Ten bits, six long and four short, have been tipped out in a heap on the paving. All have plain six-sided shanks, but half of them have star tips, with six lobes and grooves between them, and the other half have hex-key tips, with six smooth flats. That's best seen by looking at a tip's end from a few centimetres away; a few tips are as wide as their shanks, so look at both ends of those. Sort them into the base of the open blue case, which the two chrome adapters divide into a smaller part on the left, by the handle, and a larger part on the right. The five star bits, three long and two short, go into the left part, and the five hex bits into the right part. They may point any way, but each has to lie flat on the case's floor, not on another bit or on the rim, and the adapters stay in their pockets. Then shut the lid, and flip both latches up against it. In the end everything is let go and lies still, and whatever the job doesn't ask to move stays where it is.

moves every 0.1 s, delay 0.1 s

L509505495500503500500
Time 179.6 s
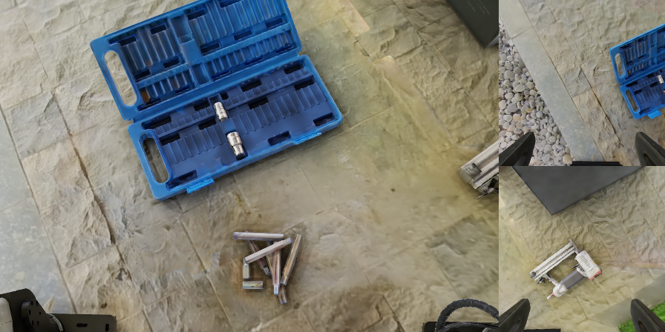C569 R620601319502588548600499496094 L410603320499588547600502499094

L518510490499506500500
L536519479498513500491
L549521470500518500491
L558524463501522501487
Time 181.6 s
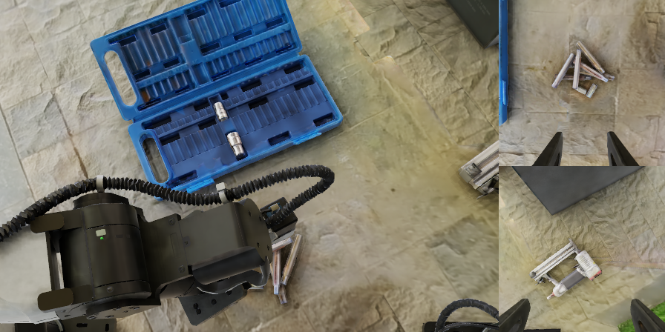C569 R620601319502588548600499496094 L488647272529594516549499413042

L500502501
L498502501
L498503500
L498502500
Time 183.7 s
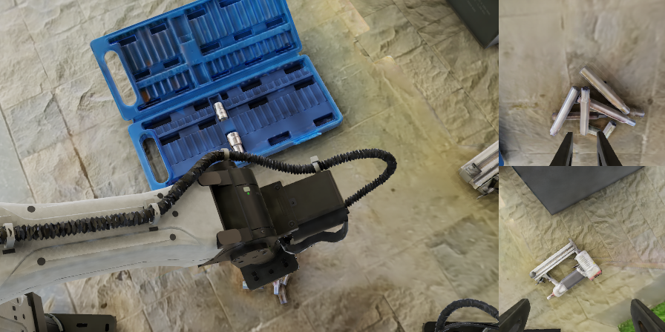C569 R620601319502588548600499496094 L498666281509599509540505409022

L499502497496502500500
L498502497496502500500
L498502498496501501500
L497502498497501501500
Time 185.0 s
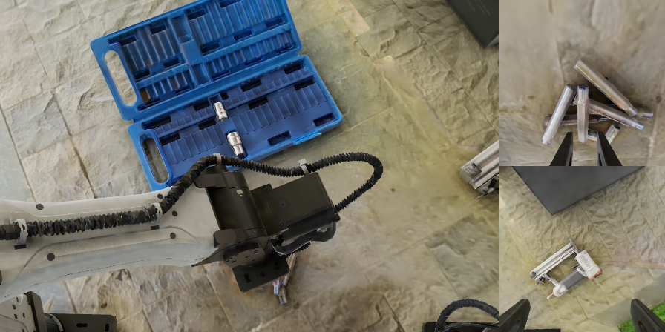C569 R620601319502588548600499496094 L493674279508600505538501407022

L519498509506501487500
L517499508505501489500
L512498506504500491500
L510495505503500493500
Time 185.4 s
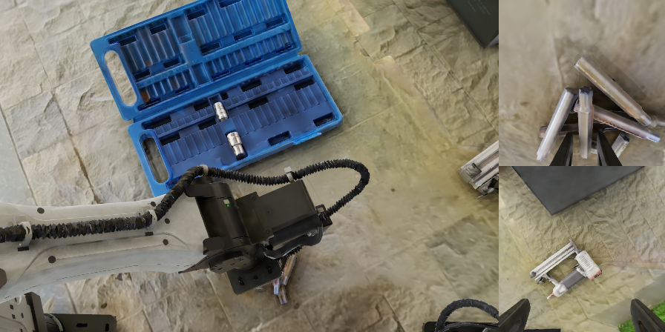C569 R620601319502588548600499496094 L495676280515599507537501407022

L510494505503500494500
L510494505503500494500
L510494505503500494500
L509494505503500494500
L509495505503500494500
L508495504502500495500
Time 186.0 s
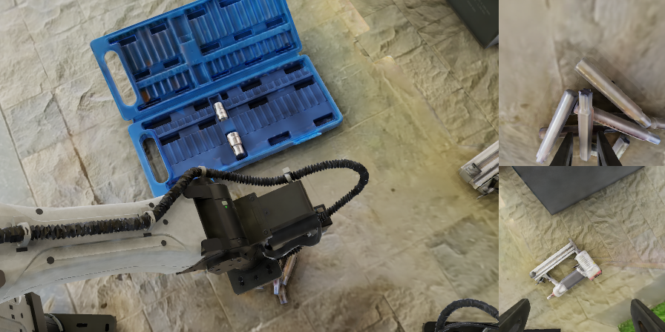C569 R620601319502588548600499496094 L496676280517598508537501407022

L506495503502500496500
L502496502
L498497500
L497497499
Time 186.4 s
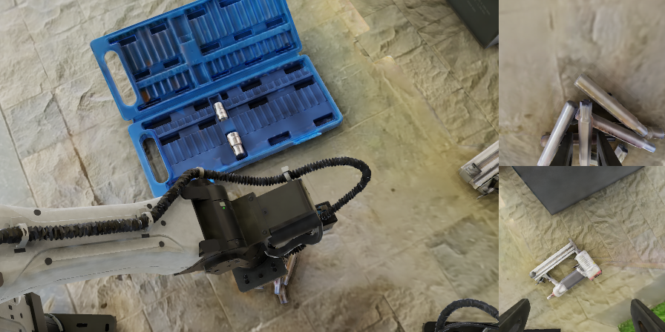C569 R620601319502588548600499496094 L498675281521597510537501407022

L497498499
L496500499
L496501499
L496501499
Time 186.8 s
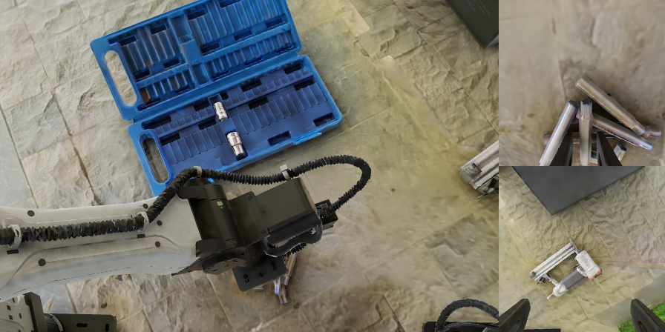C569 R620601319502588548600499496094 L499674281522597510537501407022

L496501498
L496501498
L497501499
L498501499
L498501499
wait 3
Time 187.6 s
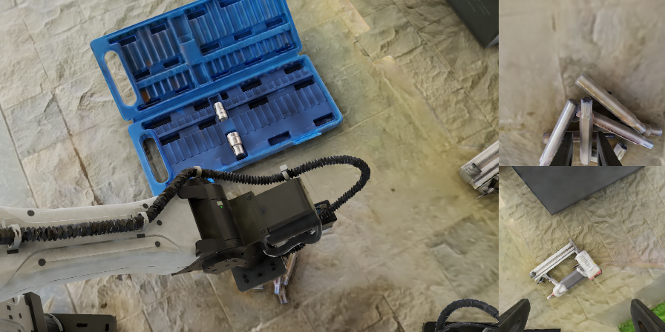C569 R620601319502588548600499496094 L498674281521597510537501407022

L500500500500500501478
L500500500500500500478
L500500500500500500492
L501500500500500500491
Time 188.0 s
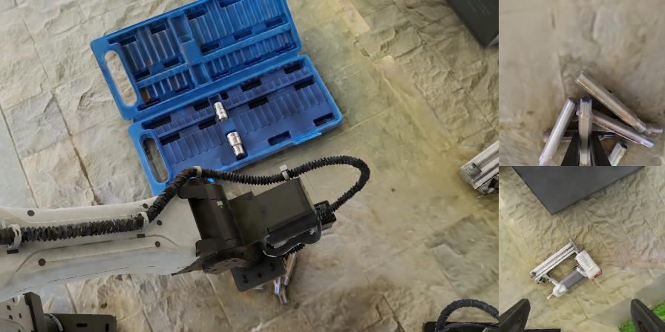C569 R620601319502588548600499496094 L498675281521597510537501407010

L501500500500500500491
L501488500
L501476500
L497456505499494500491
L497438512500488499491
L481448528498468501491
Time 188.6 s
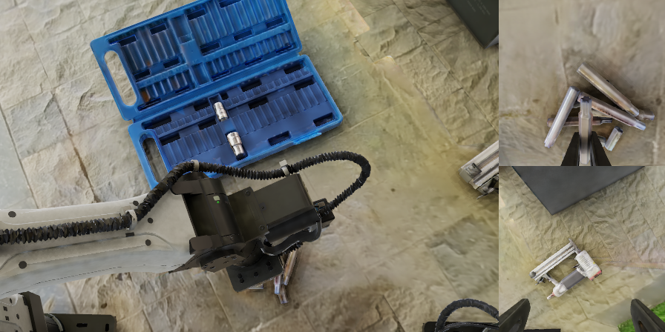C569 R620601319502588548600499496094 L497665282520598509539501408010

L463468539496450505491
L447491545492437509491
L443499546490432510491
L448499548490431508491
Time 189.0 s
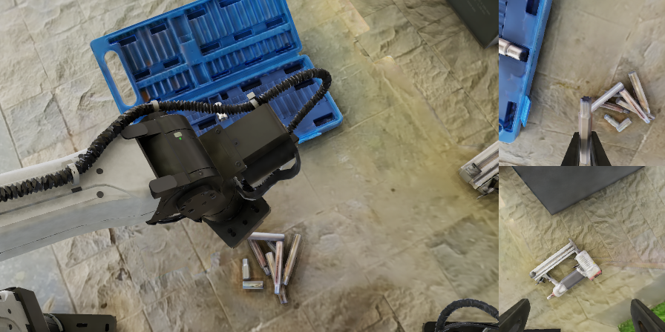C569 R620601319502588548600499496094 L487657294513598512576498435010

L451501549490430506491
L451505548489430505491
L451506545488431503491
L465521531491447502491
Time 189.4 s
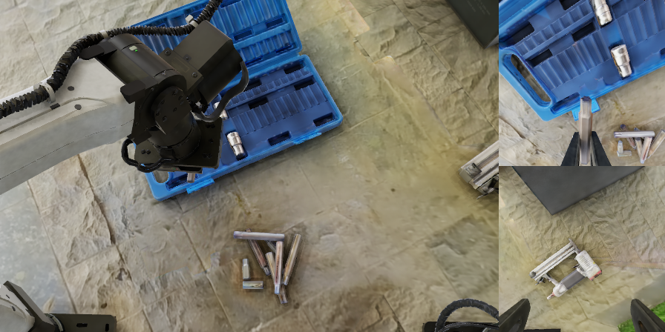C569 R620601319502588548600499496094 L469657313501600506600499510010

L480536517492463501491
L496541503494480500491
L504541499496490500491
L506528501499494499491
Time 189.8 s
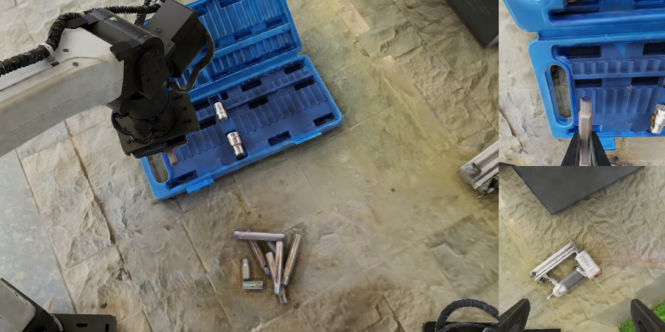C569 R620601319502588548600499496094 L463666316498600499593502538010

L507517504501496499491
L506511504501497499491
L504510503
L503510501
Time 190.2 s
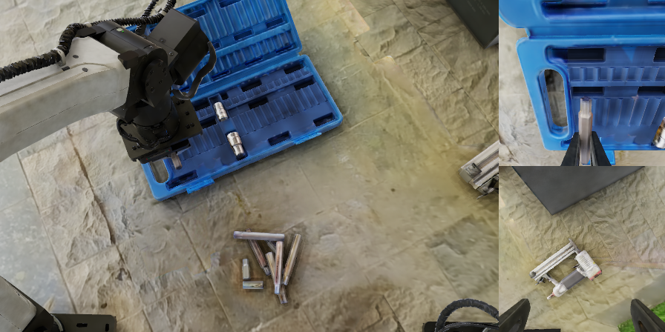C569 R620601319502588548600499496094 L463668317499600501592500540010

L503510500
L502509499
L502507498
L502503499
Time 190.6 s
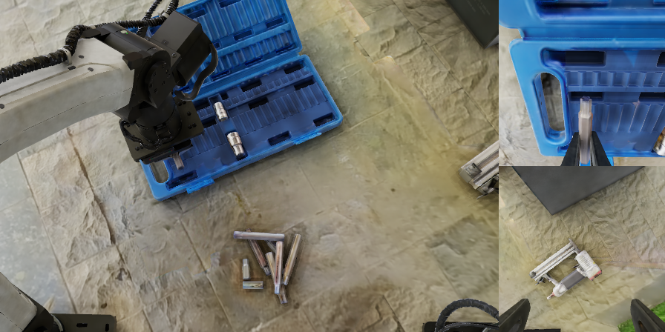C569 R620601319502588548600499496094 L464670318499600500591501541010

L502500499
hold
hold
hold
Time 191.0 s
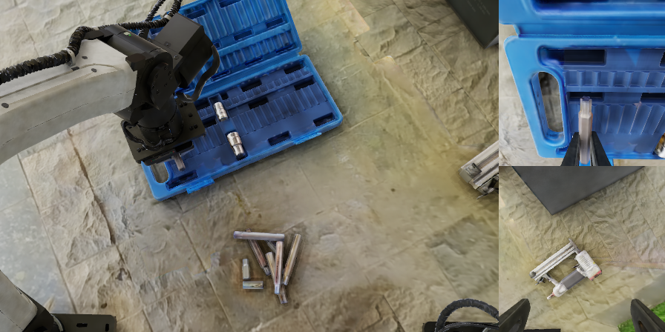C569 R620601319502588548600499496094 L464670317499600500591501541010

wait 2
L500504500
L500509500
L500508500
L500506500
L500503501500500500514
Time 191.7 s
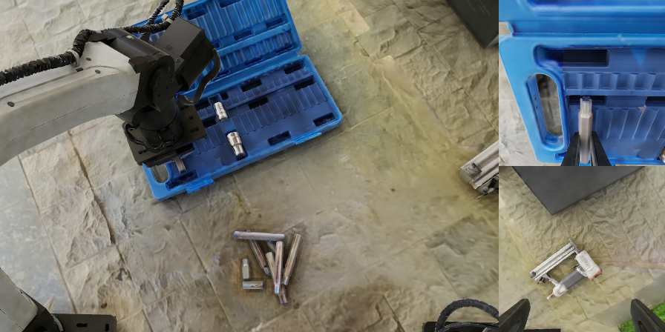C569 R620601319502588548600499496094 L464672317499600500591501541010

L500501501500500500507
L500501500500500500505
hold
hold
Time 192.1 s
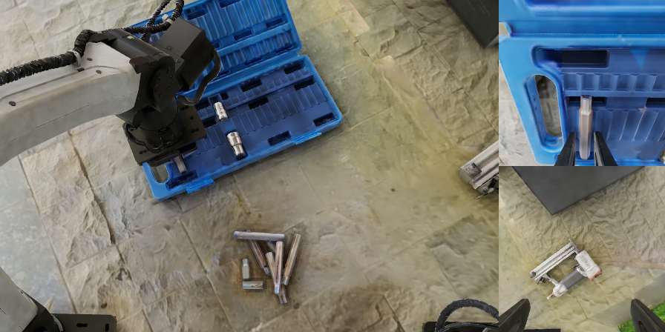C569 R620601319502588548600499496094 L464672317499600500591501541017

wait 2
L500488500
L500475500
L506458494500512500500
L513444488500523500500
L522452476499543499500
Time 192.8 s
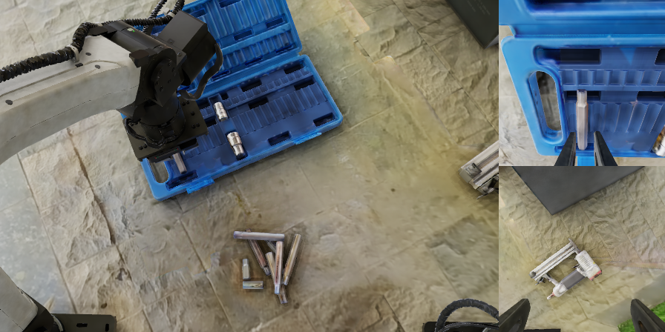C569 R620601319502588548600499496094 L466667317499600499594502535017

L527465467499559500500
L529479461498569501500
L530485461498573501500
L531485465498575500500
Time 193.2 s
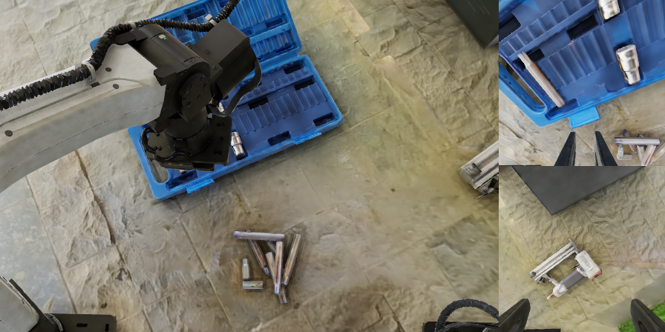C569 R620601319502588548600499496094 L476661308498600499599502483017

L531486467499575500500
L533487469499576500500
L533490469499577501500
L530501472499572502504
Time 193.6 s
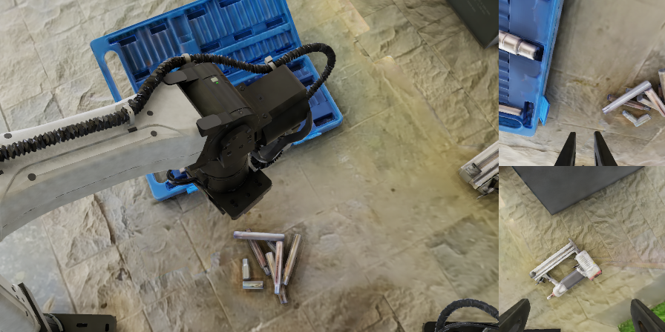C569 R620601319502588548600499496094 L489660295498600500553501415017

L526511474499567503500
L515519485500547502500
L509523497501529500500
L503516505502514499500
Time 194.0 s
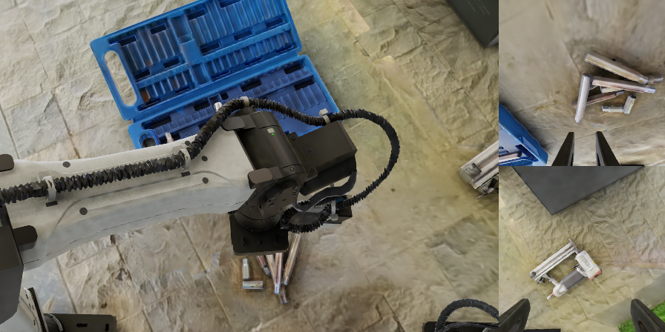C569 R620601319502588548600499496094 L495665286495600498503499400020

L501509507502508500500
L501502507503504499500
L500499507503503499500
L499499506502502500500
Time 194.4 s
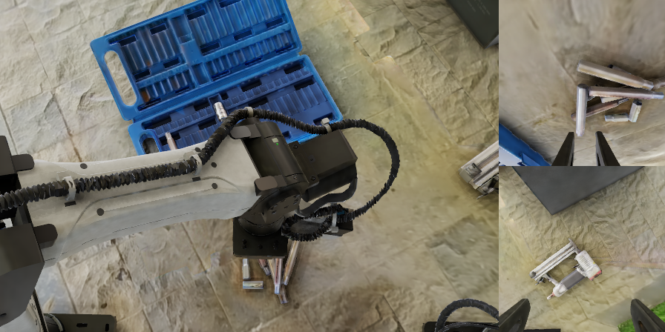C569 R620601319502588548600499496094 L496668287496600499498499400020

L498498506
L498498505
L499498504
L499498503
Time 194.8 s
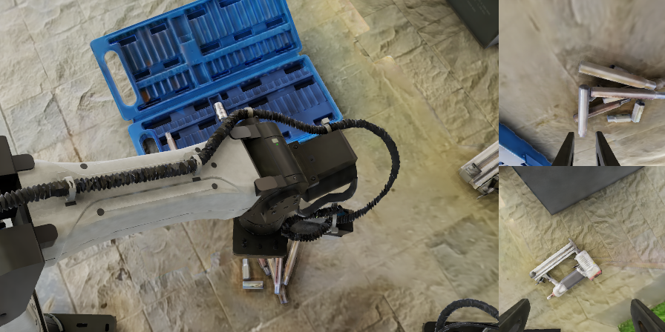C569 R620601319502588548600499496094 L496668287495600500496500400020

L500498502
L500498501
L500498501
hold
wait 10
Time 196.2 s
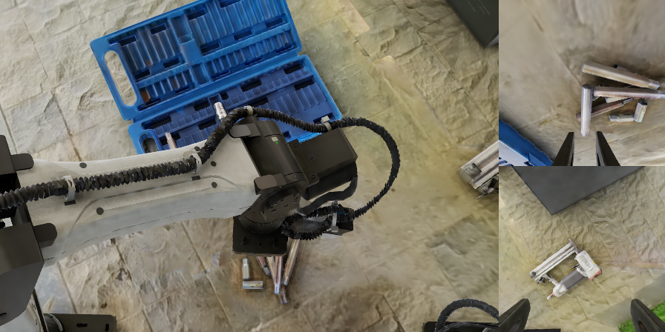C569 R620601319502588548600499496094 L496668288496600501495500400020

hold
L501508498500500498500
L503517496500501495500
L503524496500501495500
L503527497500501496500
L506518500501501496500
L507513500500501496500
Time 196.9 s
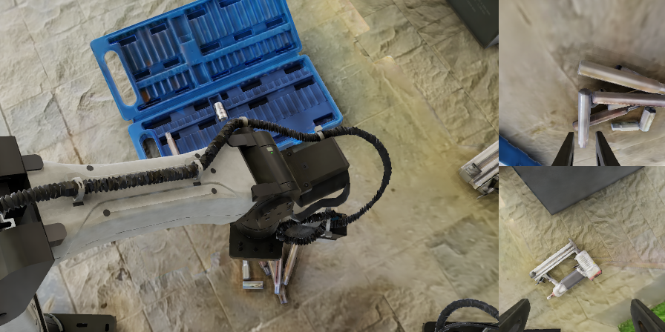C569 R620601319502588548600499496094 L495672287497600501496501400020

L504512498
L501512497
L500512496
L500512496
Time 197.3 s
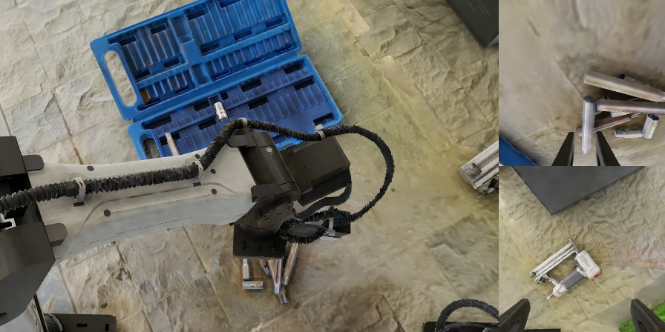C569 R620601319502588548600499496094 L496673288499600502496502400020

L500509497
L502506497
L502503498
L501501498
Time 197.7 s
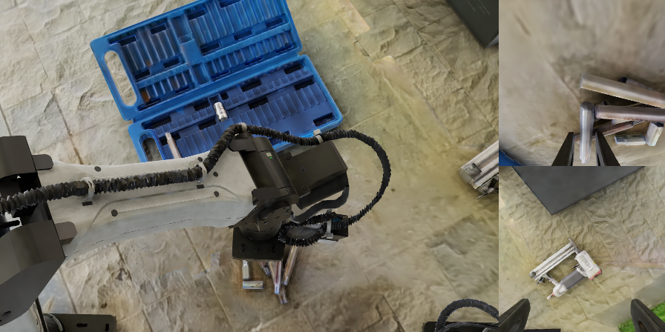C569 R620601319502588548600499496094 L496675287499600501495501400020

hold
hold
hold
hold
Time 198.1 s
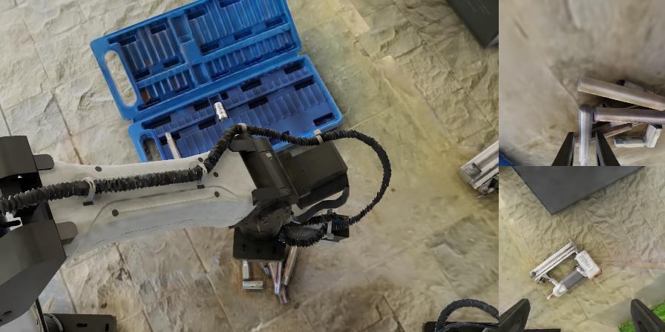C569 R620601319502588548600499496094 L497675287500600501495501400020

L499501500500500501480
L499501500500500501480
L499500499500500501491
L499500500500500500491
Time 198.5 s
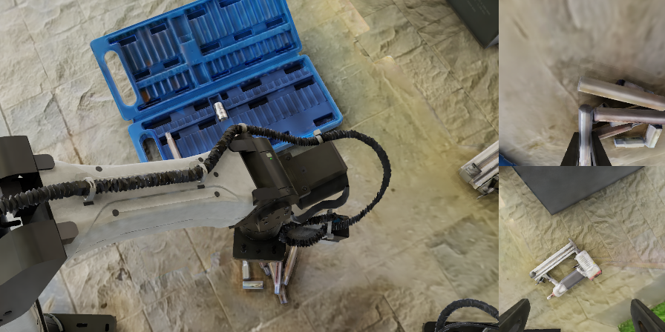C569 R620601319502588548600499496094 L497675287500600501495501400010

L499500500500500500491
L499488500
L499476500
L497455503500494500491
L495434506501489500491
L486437519502469498491
L473449529502450498491
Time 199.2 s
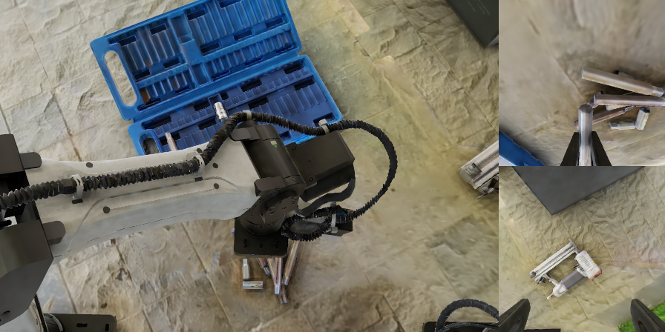C569 R620601319502588548600499496094 L497665289499600500502500400011

L461468534501436500491
L460479536500430501491
L464481534501428500491
L466481534503427499491
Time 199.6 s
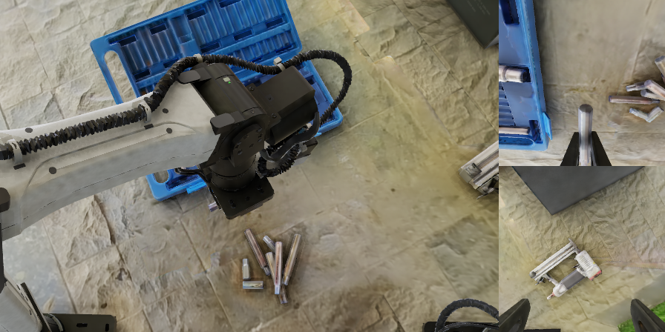C569 R620601319502588548600499496094 L486662300497600499555501416011

L467481535503426499491
L468482536504426499491
L468482537504425499491
L469483538504425499491
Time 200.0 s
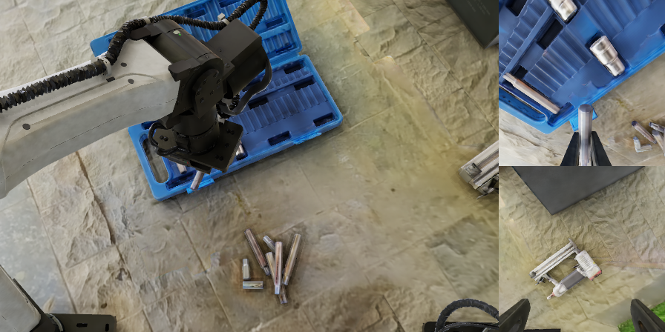C569 R620601319502588548600499496094 L474661313496600498598503483011

L477500531503439499491
L483519522502454499491
L495528511501472500491
L502529505502484499491
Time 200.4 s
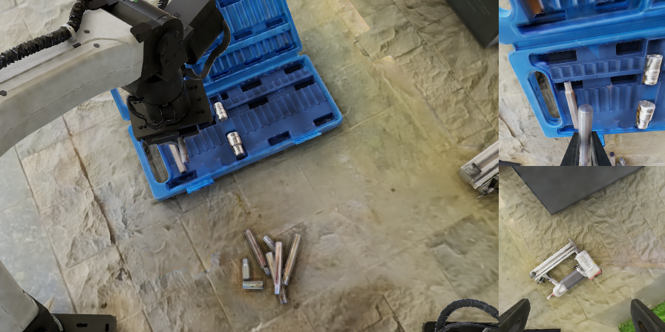C569 R620601319502588548600499496094 L467664320497600497595503530011

L505515505504491498491
L506504508505494498491
L505497508505496498491
L505496507504497499491
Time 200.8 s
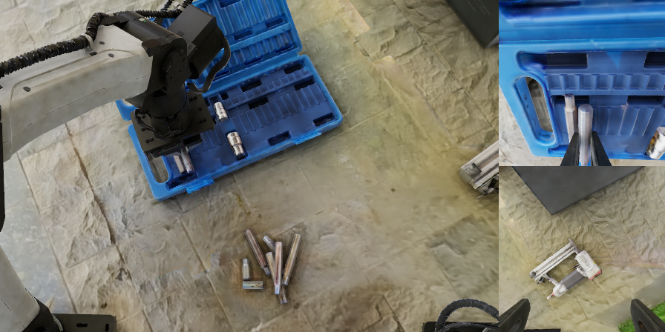C569 R620601319502588548600499496094 L467670320498600497592503539011

L504496505503497499491
L503496504503498499491
L503496504
L502496503
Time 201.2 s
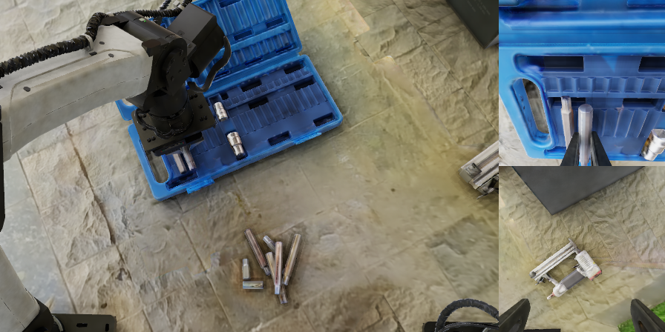C569 R620601319502588548600499496094 L467670320499600498591502541011

L501496502
L501496501
L501496501
L500496502
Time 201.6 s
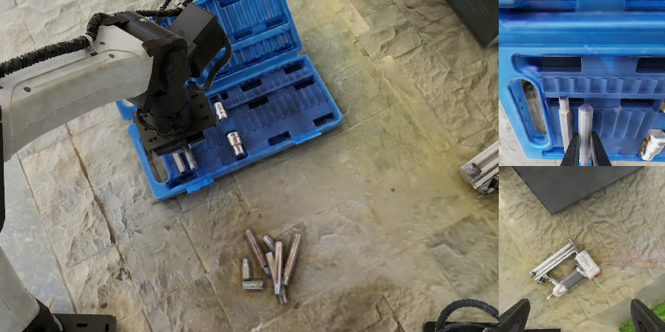C569 R620601319502588548600499496094 L468670320499600498591502541011

L500496502
L500496502
L500496502
L500497502
L500497502
L500497502
L500497502
L500498501
hold
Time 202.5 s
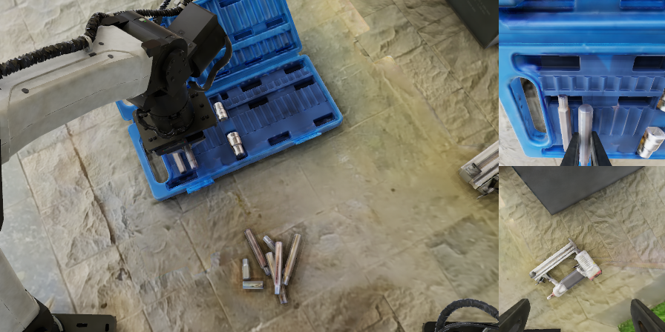C569 R620601319502588548600499496094 L468670320500600499591501541011

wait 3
L500504501
L500509501
L500508501
L499508499
L498508497498500501514
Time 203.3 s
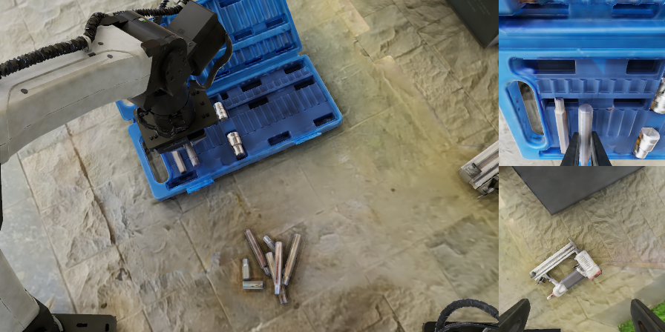C569 R620601319502588548600499496094 L468669322500600501591499541011

L497508496498500502507
L497508496497500502500
L497508496
L498508496
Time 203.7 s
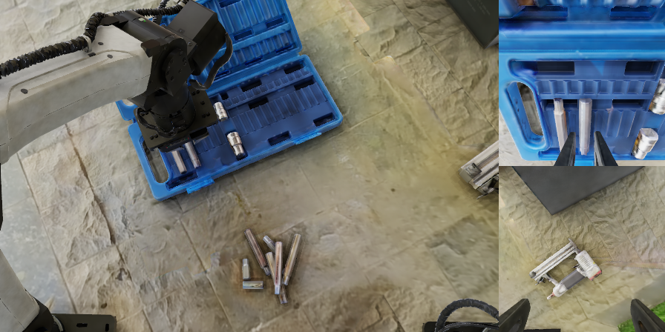C569 R620601319502588548600499496094 L468669322500600501591499541018

L498508496
L498508496
L498495496
L498483496
L508466488498504501500
L519451482499509500500
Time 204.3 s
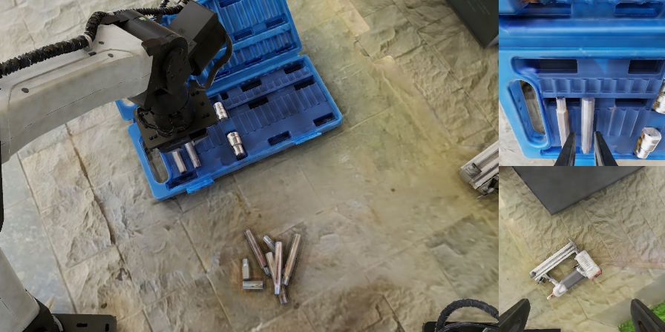C569 R620601319502588548600499496094 L468669321499600500591501541018

L537459465498518500500
L548469452498524499500
L553481444497528500500
L555487444497529500500
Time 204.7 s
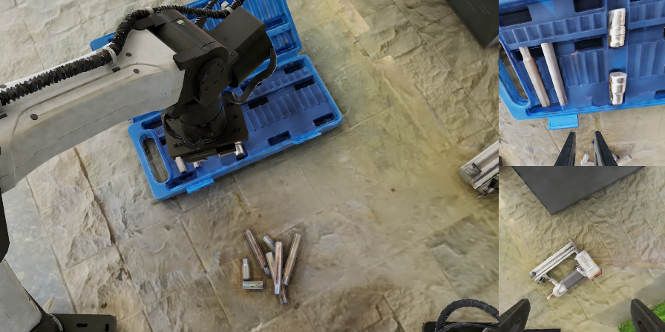C569 R620601319502588548600499496094 L484661308498600499598502517018

L557488448497529499500
L558493450496529499500
L549508454495526501504
L540518459495522502500
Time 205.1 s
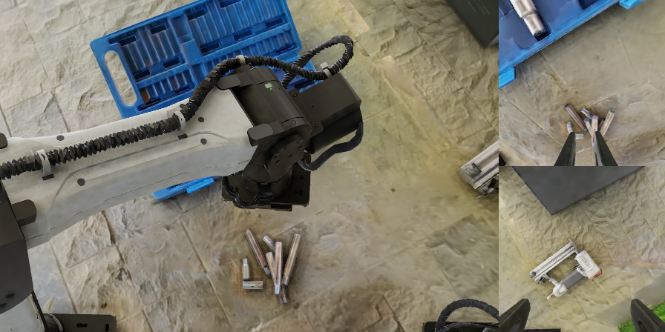C569 R620601319502588548600499496094 L503659292500600500599501485018

L522524474495514502500
L513525488496507500500
L508515498497503498500
L505509499497501497500
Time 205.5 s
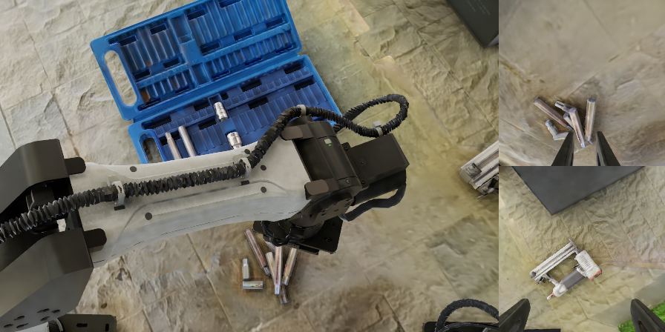C569 R620601319502588548600499496094 L508666285496600499596504473021

L503506499497501498500
L502505498497500499500
L501504498497500499500
L501504498497500499500
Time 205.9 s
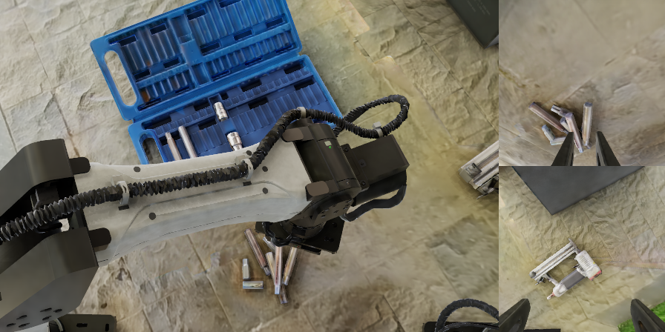C569 R620601319502588548600499496094 L509666285497600499596503473021

L501504498497500499500
L500503498
L499502499
hold
